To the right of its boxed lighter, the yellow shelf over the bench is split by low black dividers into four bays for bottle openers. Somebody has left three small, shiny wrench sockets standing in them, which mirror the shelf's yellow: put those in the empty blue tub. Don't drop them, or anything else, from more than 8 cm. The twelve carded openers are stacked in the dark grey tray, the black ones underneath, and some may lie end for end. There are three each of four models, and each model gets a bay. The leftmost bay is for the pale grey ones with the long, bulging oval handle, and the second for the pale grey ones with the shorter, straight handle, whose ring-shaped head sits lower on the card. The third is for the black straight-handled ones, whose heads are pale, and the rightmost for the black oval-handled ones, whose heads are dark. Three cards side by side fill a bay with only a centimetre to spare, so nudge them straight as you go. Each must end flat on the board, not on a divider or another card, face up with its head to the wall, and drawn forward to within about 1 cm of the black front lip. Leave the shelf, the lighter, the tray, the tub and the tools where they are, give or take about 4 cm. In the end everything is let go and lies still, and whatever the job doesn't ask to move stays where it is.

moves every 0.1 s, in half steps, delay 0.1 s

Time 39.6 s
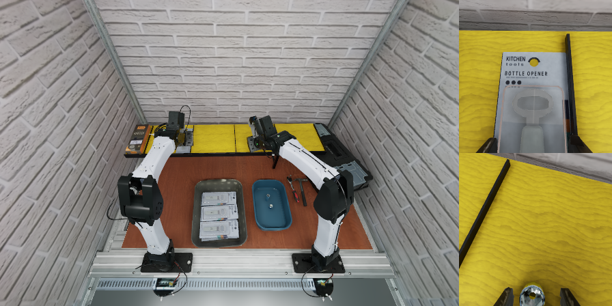C551 R523665405478572565594499533038 L440666411495575566600503504060

R500496500501500501494
R500496500501500501494
R500496500501500501494
R500496500500500500494
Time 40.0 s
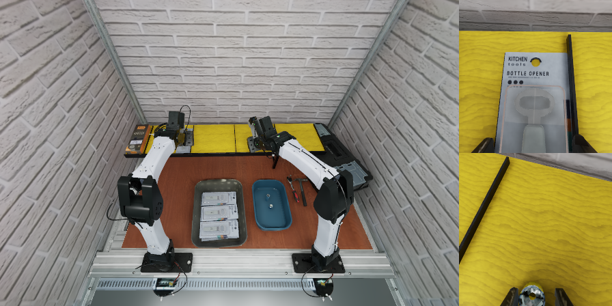C551 R523666406478572565594499533030 L441666411495575566600503504059

R500494500500500500494
R500494500500500500494
R500494500500500500494
R500494500500500500494
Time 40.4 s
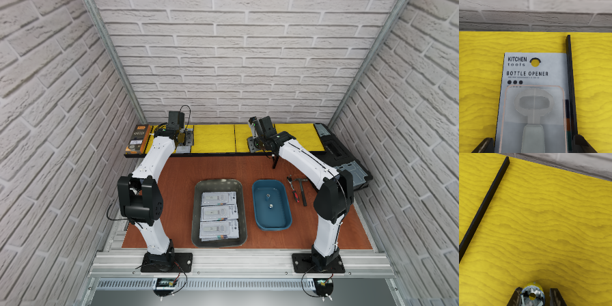C551 R523666405478572565594499534021 L441666411496575566600502504059

R500494500500500500494
R500496500500500500494
R500496500500500500494 L500504503
R500496500501500501495 L500504503
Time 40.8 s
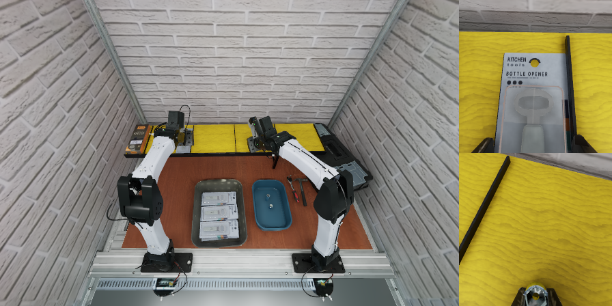C551 R523665405478573565594499534018 L441666411496575566600502504059

R499496501501500501495
R499496501501500501507
hold
hold
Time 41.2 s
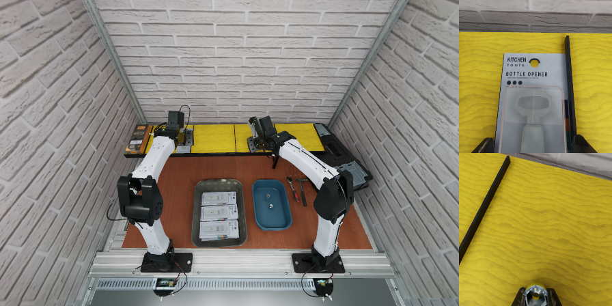C551 R523665405478573565594499534018 L441666411496575566600502504059

hold
L501474499
L502446493500504500500
R501476499 L508440464499514501500
R500456494 L509454433496524504500
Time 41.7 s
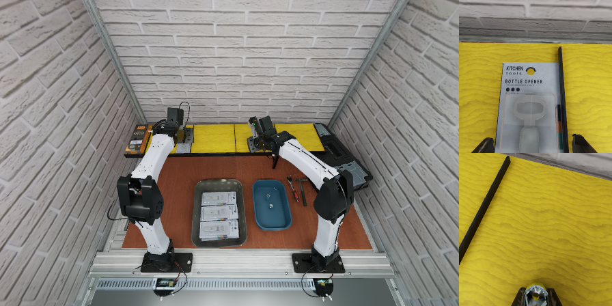C551 R523665405477573565594499534018 L442658412500573569600500501059

R500444492 L509474408493530507500
R505452463495496497500 L510470400494534505500
R511470434489494494500 L510470400497534505500
R518480409485490492500 L508476401497534505500
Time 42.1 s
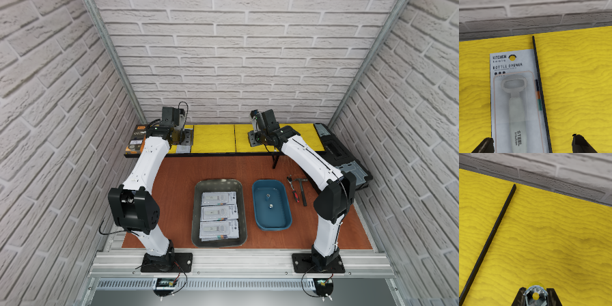C551 R524656405477571566594499534018 L446652400511574567599499484059

R514476417489492494500 L503490425495526507500
R513478410490490495500 L508498428494526505500
R515490406489488494500 L512506427494528505500
R520506393485486492500 L519510413494532505500
